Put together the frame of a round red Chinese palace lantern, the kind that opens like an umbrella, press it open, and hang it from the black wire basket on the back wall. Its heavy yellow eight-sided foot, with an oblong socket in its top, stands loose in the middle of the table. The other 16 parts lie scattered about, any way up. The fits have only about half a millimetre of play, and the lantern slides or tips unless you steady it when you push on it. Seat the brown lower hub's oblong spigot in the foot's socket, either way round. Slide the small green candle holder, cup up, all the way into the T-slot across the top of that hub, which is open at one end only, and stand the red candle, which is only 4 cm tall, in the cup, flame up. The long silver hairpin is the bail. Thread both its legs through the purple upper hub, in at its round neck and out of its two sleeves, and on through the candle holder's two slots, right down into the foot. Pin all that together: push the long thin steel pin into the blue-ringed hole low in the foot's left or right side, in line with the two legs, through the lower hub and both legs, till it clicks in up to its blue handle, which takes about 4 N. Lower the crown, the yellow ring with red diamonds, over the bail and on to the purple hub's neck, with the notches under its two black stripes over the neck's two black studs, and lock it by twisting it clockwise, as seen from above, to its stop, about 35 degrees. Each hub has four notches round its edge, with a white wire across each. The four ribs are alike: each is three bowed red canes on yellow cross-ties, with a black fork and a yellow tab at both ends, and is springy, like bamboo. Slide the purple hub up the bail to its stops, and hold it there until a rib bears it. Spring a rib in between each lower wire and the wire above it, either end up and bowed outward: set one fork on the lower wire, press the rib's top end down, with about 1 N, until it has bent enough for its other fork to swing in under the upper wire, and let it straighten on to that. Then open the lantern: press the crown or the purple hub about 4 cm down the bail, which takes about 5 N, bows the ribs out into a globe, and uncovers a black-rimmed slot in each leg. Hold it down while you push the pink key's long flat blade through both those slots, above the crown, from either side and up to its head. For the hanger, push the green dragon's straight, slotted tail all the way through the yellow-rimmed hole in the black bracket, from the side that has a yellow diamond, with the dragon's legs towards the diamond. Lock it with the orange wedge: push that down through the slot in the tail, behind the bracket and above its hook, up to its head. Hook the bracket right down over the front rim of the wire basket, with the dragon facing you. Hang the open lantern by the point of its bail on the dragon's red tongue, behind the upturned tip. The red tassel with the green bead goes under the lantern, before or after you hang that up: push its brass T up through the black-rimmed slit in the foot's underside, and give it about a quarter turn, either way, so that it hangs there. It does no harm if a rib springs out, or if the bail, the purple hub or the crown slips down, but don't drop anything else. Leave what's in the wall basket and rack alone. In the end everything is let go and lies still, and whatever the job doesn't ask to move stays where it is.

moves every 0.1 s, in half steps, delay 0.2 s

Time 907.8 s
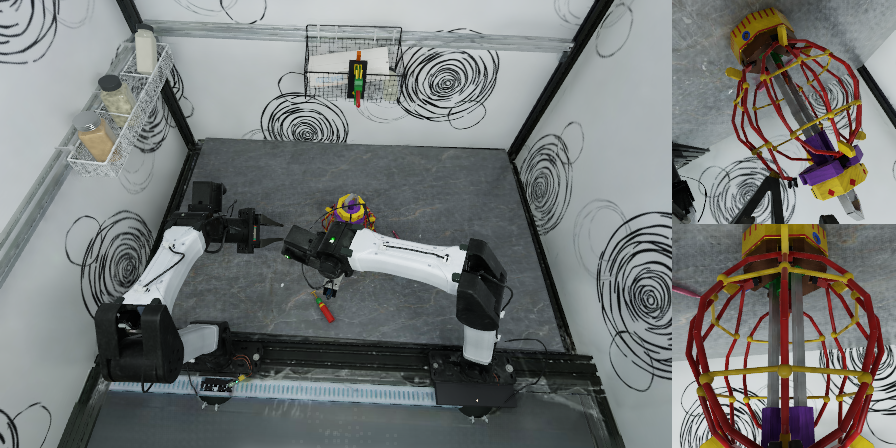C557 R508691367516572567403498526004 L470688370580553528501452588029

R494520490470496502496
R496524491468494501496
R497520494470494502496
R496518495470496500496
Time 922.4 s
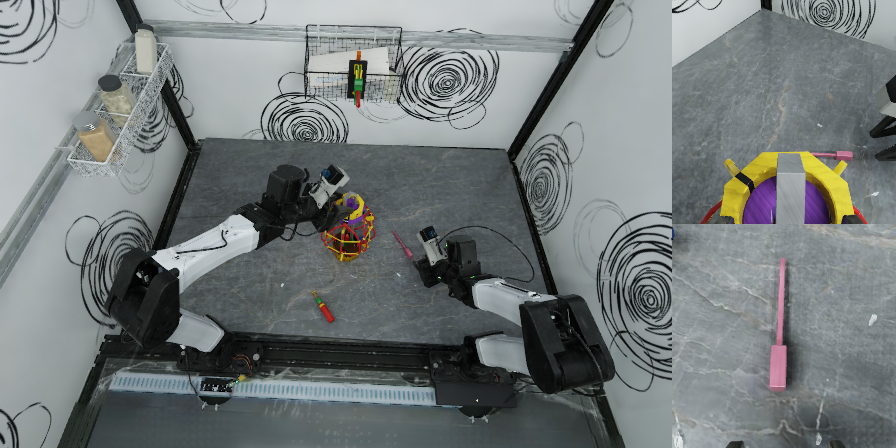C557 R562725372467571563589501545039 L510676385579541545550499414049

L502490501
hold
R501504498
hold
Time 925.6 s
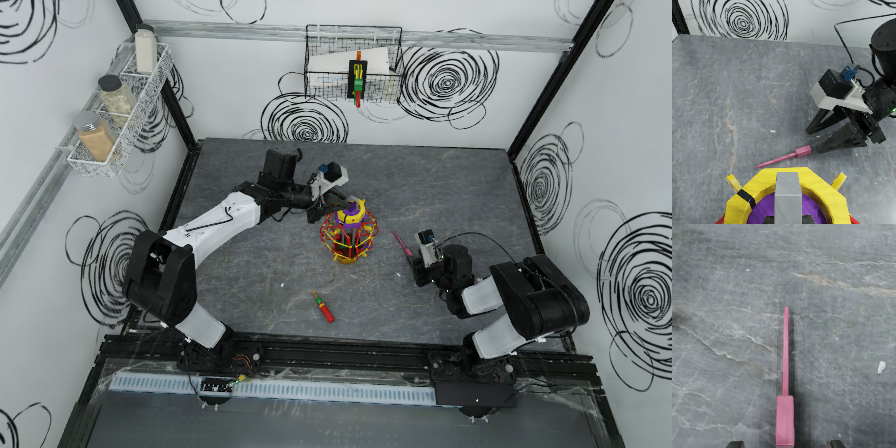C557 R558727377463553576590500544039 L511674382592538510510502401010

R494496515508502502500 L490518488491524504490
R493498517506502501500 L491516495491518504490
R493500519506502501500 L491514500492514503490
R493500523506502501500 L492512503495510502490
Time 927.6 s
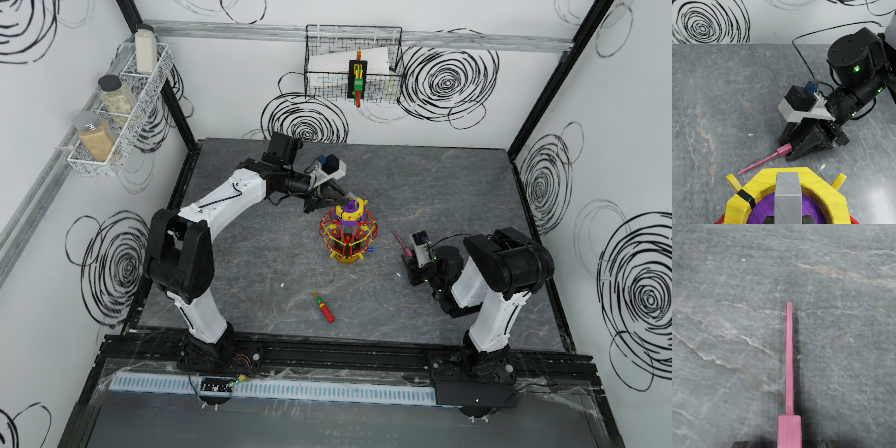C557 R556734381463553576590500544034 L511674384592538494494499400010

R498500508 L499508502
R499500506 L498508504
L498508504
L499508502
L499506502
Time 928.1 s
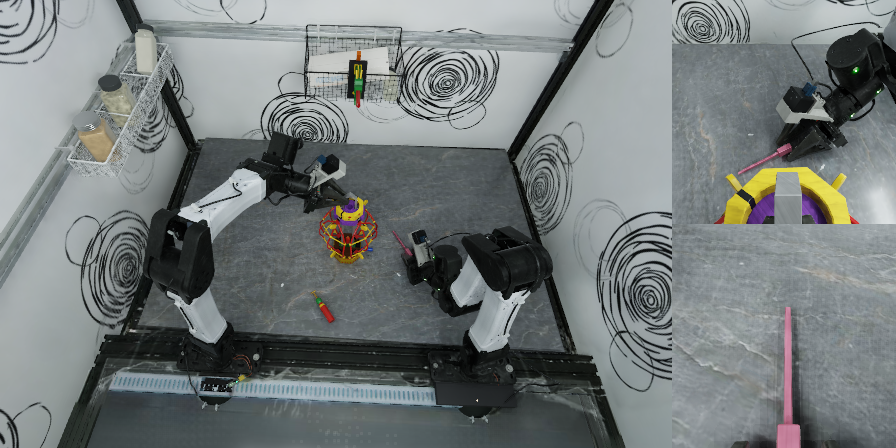C557 R556734382464553577590499543034 L511674384592538494494499400010

L499506502
L499504502
L499506502
L499504502
L499504502
L499504502
L499504502
L500504500
L500504500
L500504500
L500504500
R498500499500500500466 L500504500502500501540
R498500499500500500466 L500504500502500501540
R501500498500500500485 L500500496498502499529
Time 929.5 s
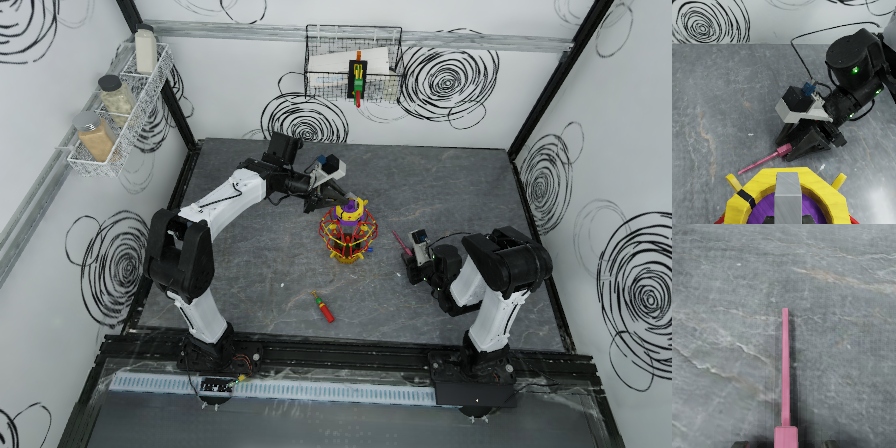C557 R556734382464553577590500543015 L510675385592540496496500400020

R503500499500500500491 L503484486499504493500
R503500499500500500491 L504482484499506493500
R503500499500500500491 L503484486498506495500
L503484486498504495500
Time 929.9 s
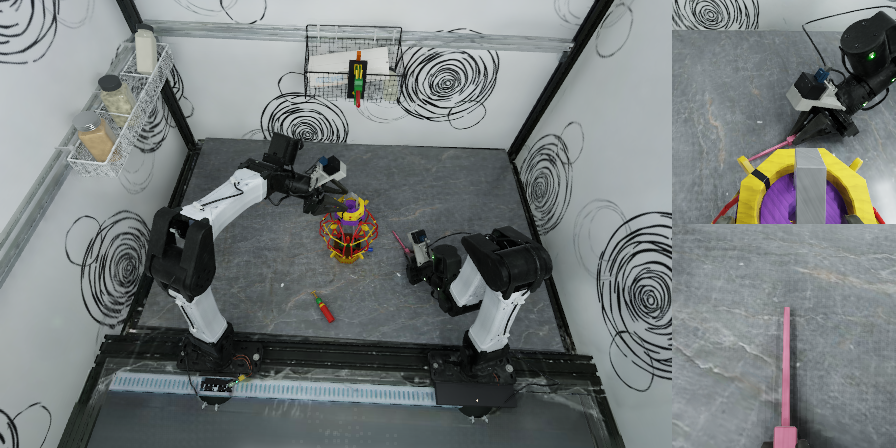C557 R556734382463553577590500543010 L510677386591541497497500400049

R504508493494500499491 L503486490
R505518487490500497491 L502486492503504495500
R506512485488500496491 L501492494505504496500
R506508485487502495491 L500496496505502496500
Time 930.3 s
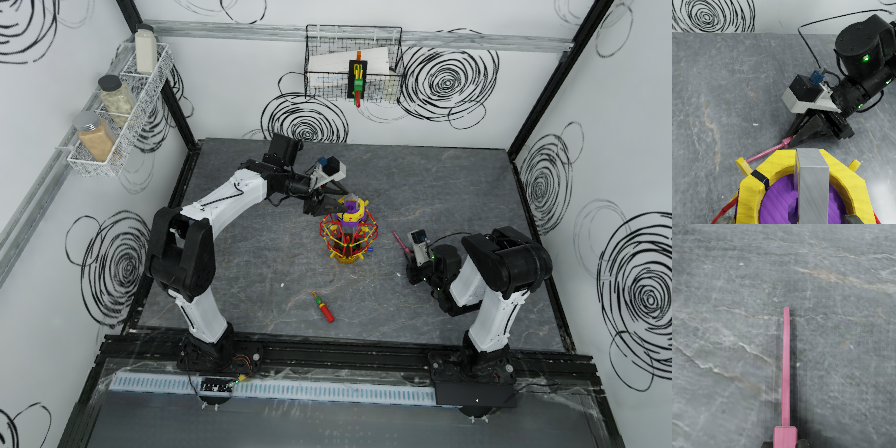C557 R556734382463553577590500543010 L510677386591541496496499400049

R500518462473490495491 L501502498505502496500
R494530443464478495491 L501506503506502497500
R486508441467462499491 L502510505
R481486441471450503491 L501518507
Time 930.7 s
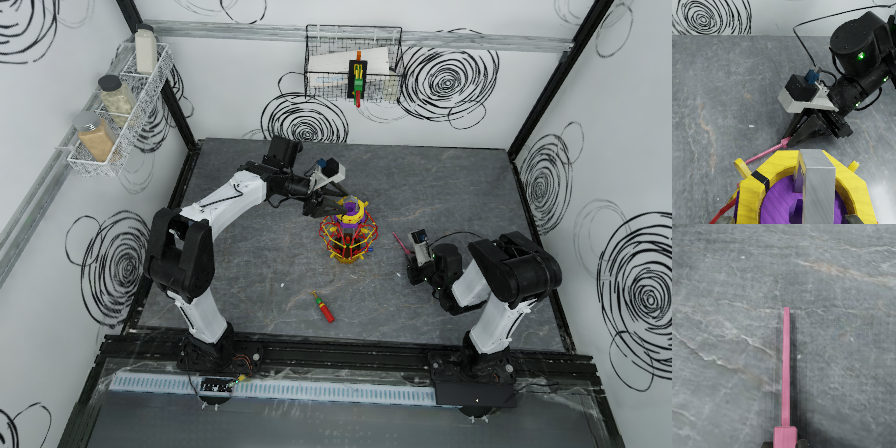C557 R556733379462557573589501545010 L510677385592539495495499400049

R485460454479448505491 L501520507
R487438473491450509491 L500524509
R488426485499452511491 L499528511503496504500
R487448482497460510491 L497528510502496505500
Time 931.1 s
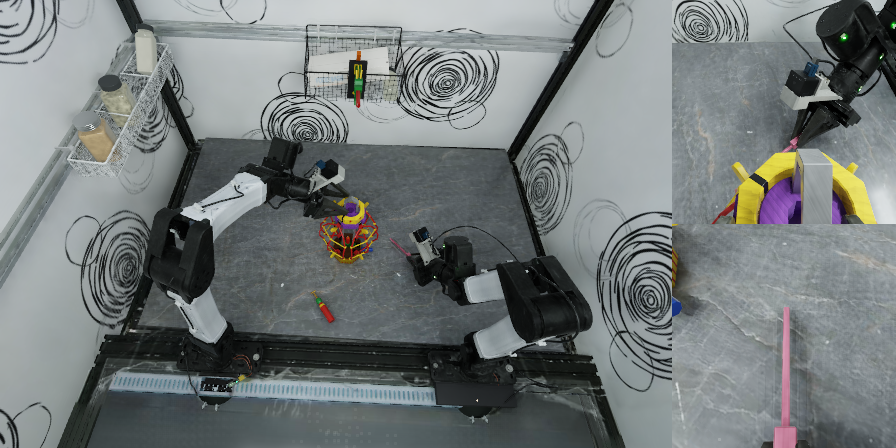C557 R556726376450562561580506560010 L510677384593536494493500400049

R487444482500458509491 L496534512501494507500
R491432486502456510491 L496540512500494509500
R494424495508460511491 L496542512500494509500
R489412494510456512491 L496548512497494510500
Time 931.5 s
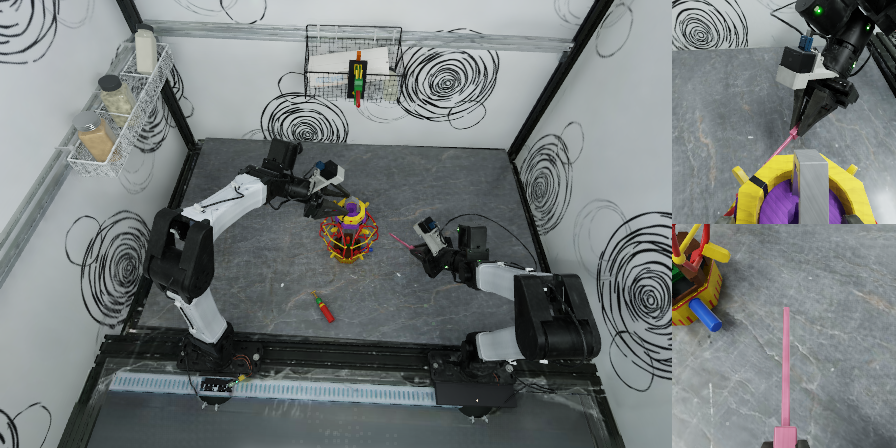C557 R557718377439561551569509572010 L511677384594535493492502400049

R484416483508450511491 L495556513496492512500
R481414481505446512491 L495562513495492513500
R480420478503444513491 L495566513495492513500
R474430473498442512491 L493570510493492514500
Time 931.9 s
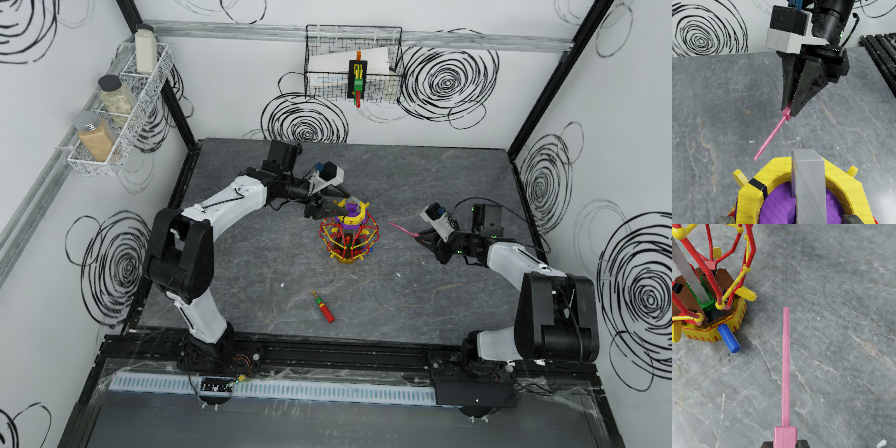C557 R558703381429556543554504584010 L511677384594533493491504400049

R472432472498442512491 L491574509489492517500
R464434474500442513491 L493572510488492519500
R458436476500444513491 L493568510488490519500
R452452484500454513491 L493568510488490519500
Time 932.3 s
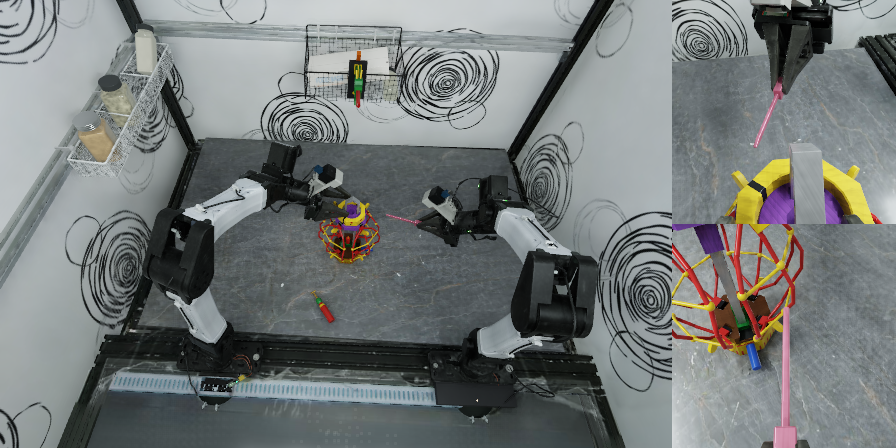C557 R556693383420555525531502595010 L511678384595532493491506401049

R449464489500464513491 L493568510488490519500
R453474491498474512491 L493568510488490519500
R464480495498484512491 L493568510488490519500
R471482499499490511491 L493568510486490518500
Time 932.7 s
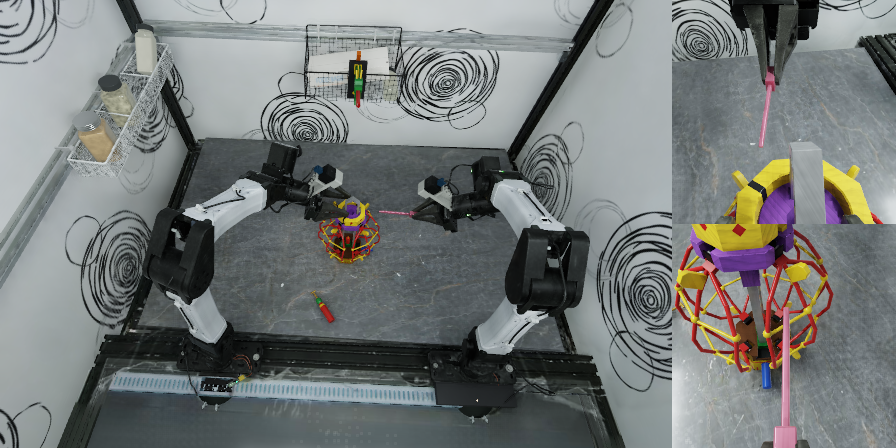C557 R550688384416554510512499599010 L511678384595531493491506401049

R471484499497494510491 L493568510485490519500
R471484503497496510491 L493568510485490519500
R474486507497496510491 L493566510485490519500
R477488501497496510491 L493564510488492519500
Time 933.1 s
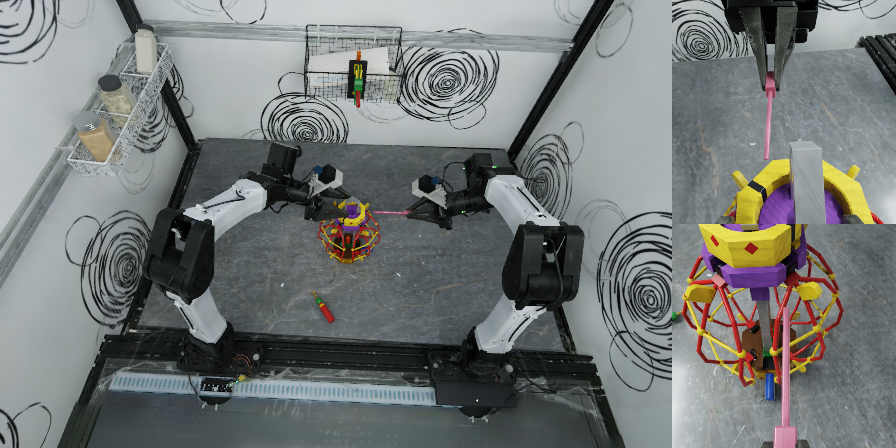C557 R547688384416553508508498600010 L511678384595531493491506401049

R478490495497496510491 L493564510488492519500
R477490488494496511491 L493564510488492519500
R480490487494496511491 L493564510488492519500
R484490487494496511491 L493564510488492519500
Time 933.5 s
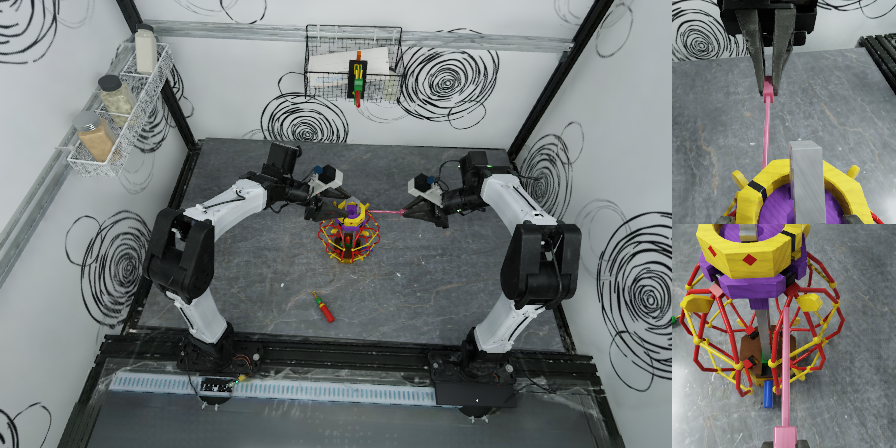C557 R545688385416553507507498600010 L511678384595531493491506401049

R488490489494498511491 L493564510488492519500
R489490487493498510491 L493564510488492519500
R489490487493498510491 L493564510488492519500
R489490487493498510491 L493564510488492519500
R489492490495498509491 L493564510488492519500
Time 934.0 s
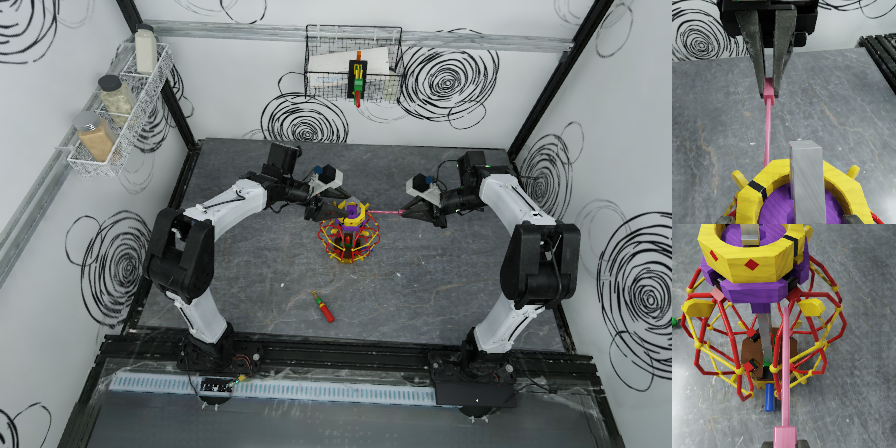C557 R544687385415553507507498600010 L511678384595531493491506401049

R491494491496498507491 L493564510488492519500
R495498493 L493564510488492519500
R498500495 L493564510488492519500
R500500496 L493564510488492519500
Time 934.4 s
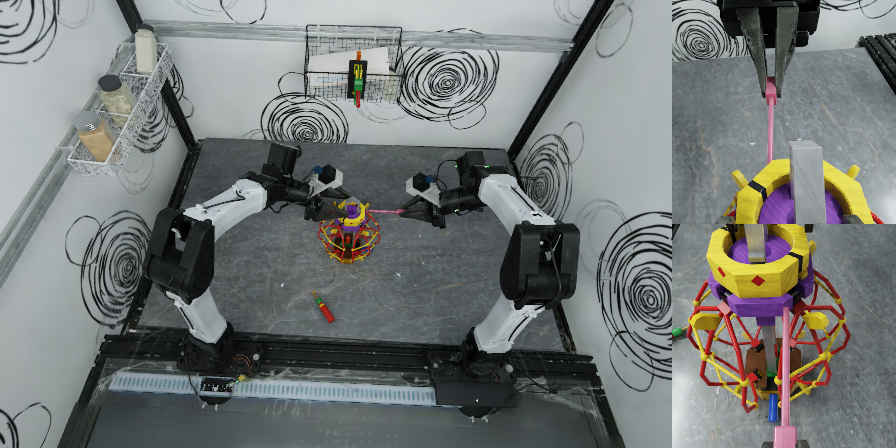C557 R543686384414550506506499600010 L511678384595531493491506401049

R500500496 L493564510488492519500
R500500496 L493564510488492519500
L493564510488492519500
L493562510488492519500
L492562512489492517500
R500500500 L500500500500500500500
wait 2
L499506502
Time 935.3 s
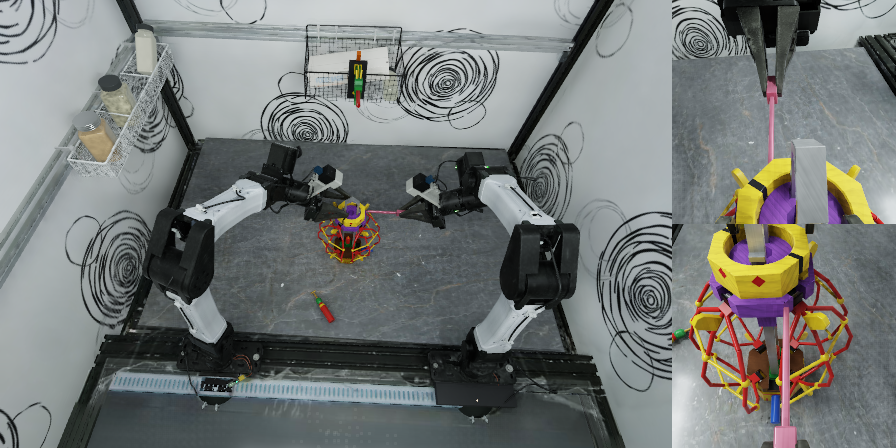C557 R543686384413550505506500600010 L511679383595532493491505401049

L499506502
L498506499496498503500
R499498502504500502491 L497508496493498505500
R501500498 L500498496494500503500
R501500494 L500490496
R504500493 L500486500497498505500
R504498493 L501482503499498506500
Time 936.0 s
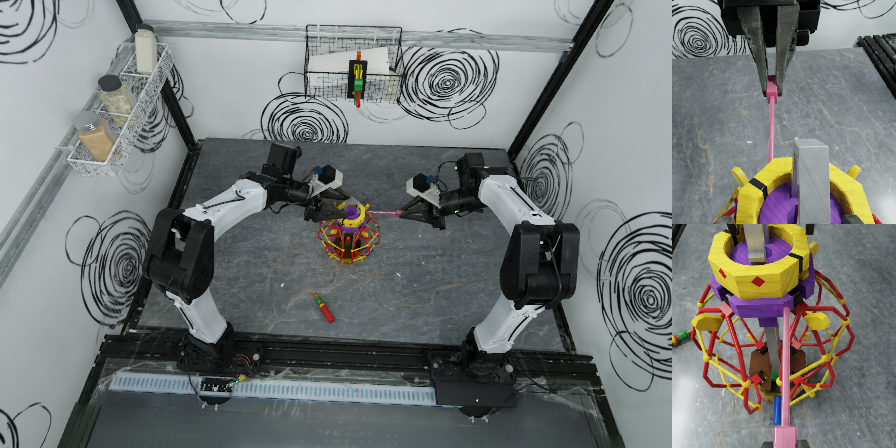C557 R543687383413548504506502600010 L511679383594532492491503400049

R506498492507500499491 L500482504502496505500
R507498490508500497491 L502480505503498506500
R509498491508502497491 L503480504504498505500
R509498491507502495491 L504480505505498507500
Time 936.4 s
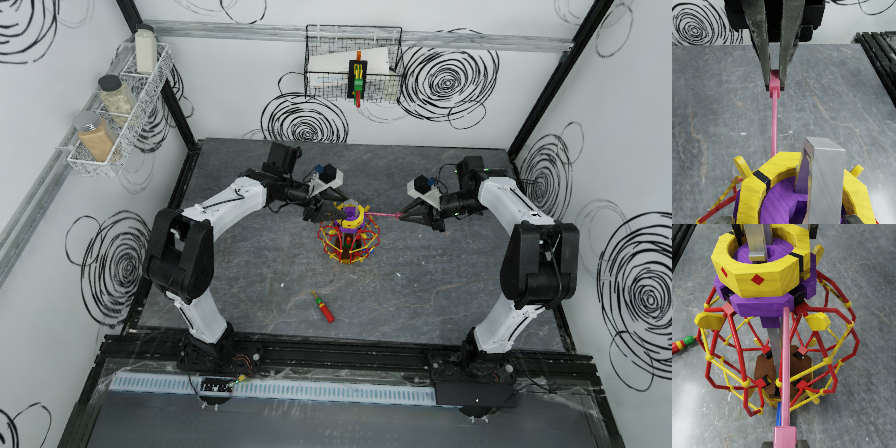C557 R543687382411546503505503600010 L510679383593535492492498400049

R509496496507502495491 L505482503505500507500
R507496499507502495491 L506482501505500507500
R508498502507502495491 L506484501503500506500
R508498502508502493491 L507490499503500508500
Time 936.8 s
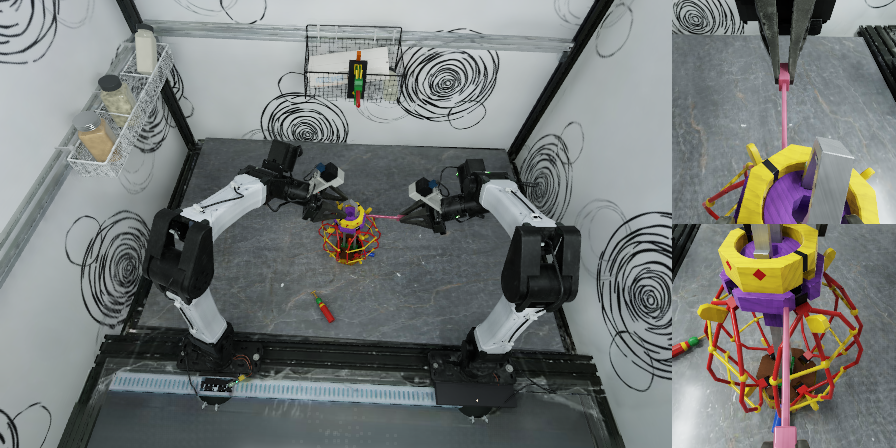C557 R543687381411545504506503600010 L510679383592539493494497400049

R508498502508502493491 L509486500503500506500
R508498502508502493491 L511484501504500505500
R507498504508502493491 L511482501505502503500
R506500505507502495491 L512480504506502501500
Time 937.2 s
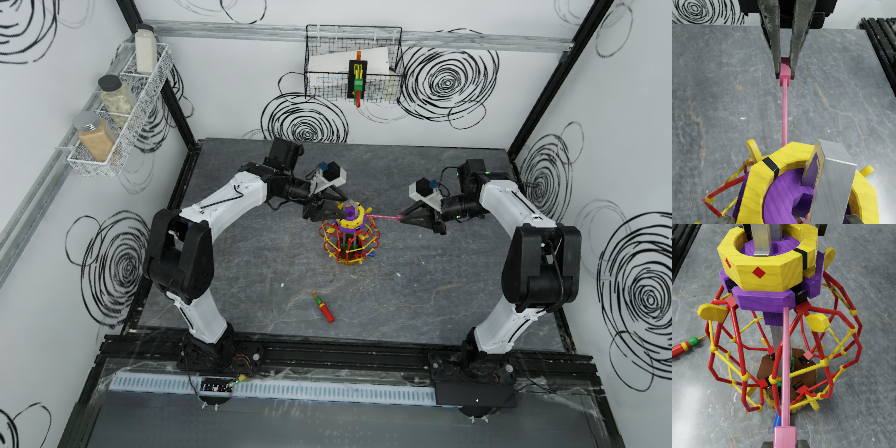C557 R543687380411546504506503600010 L510679382590543493495496400049

R504504505505500496491 L512480504507502499500
R504506505 L510484503507502499500
R503508504 L510486503505502498500
R501506503 L509486505505502498500
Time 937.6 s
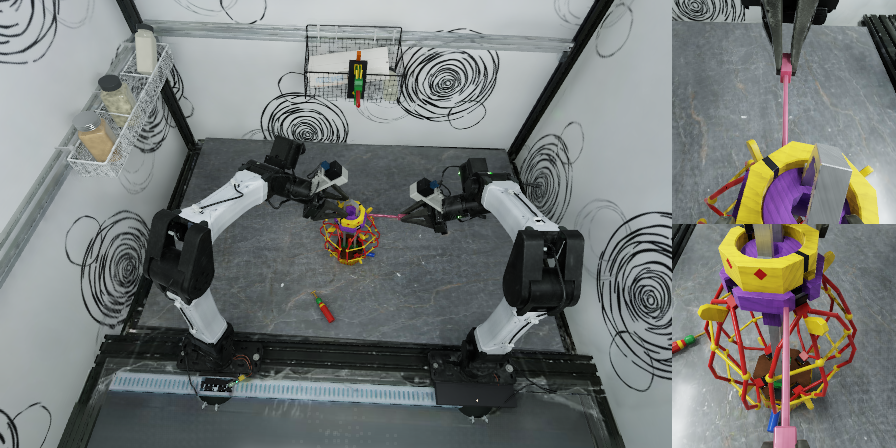C557 R544686380412546505506499600010 L510678382590544494495496400049

R501504503 L507486504505502498500
L507488504505502498500
L506490501
L506490501
